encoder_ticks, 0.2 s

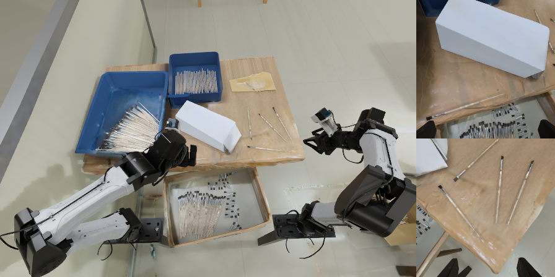R joints -32 80 57 -55 -42 -66, 286 -353 146, 49 49 -72, 64 -76 -7, 55. L joints -48 62 50 -36 -18 -31, 243 119 182, 65 -25 -71, -23 -96 13, 95. Camera -102 25 861, 49 0 -87, -3 -100 -2
1683,2956,2698,1423,1566,1296,55,1501,2752,2611,1634,1843,1695,95

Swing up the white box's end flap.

1669,3015,2685,1417,1501,1169,45,1439,2783,2574,1744,1772,1642,95
